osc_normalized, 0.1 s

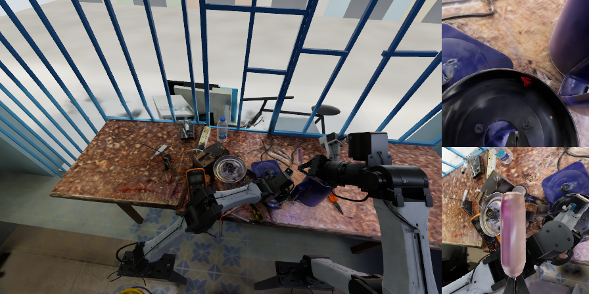R 246 -222 388, 55 46 -70, -2 -83 -56, 3. L 340 -247 75, 50 -48 -72, -70 -71 -1, 4. Camera -83 30 858, 65 2 -76, 6 -100 2

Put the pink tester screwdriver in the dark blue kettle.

[0.003, 0.004, -0.004, 0.001, 0.006, 0.004, 1.00, 0.000, 0.004, -0.010, 0.002, -0.003, 0.001, 1.00]
